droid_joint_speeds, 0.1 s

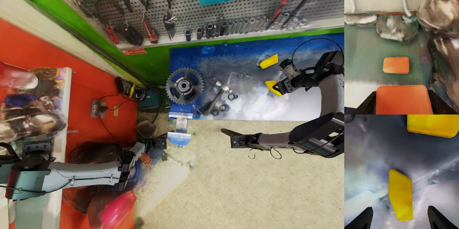R joints -32 102 74 -56 -13 -60, 314 -462 74, 21 13 -97, 48 -88 -2, 76. L joints 72 79 124 -82 -13 -10, 50 600 445, 2 80 -59, 100 -2 0, 70. Camera 150 -11 826, 5 19 -98, -6 -98 -20

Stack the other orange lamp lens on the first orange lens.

[0.05, 0.16, -0.05, 0.15, -0.01, 0.05, 0.16, 0.36, 0.16, -0.04, 0.23, 0.41, 0.34, 0.41]
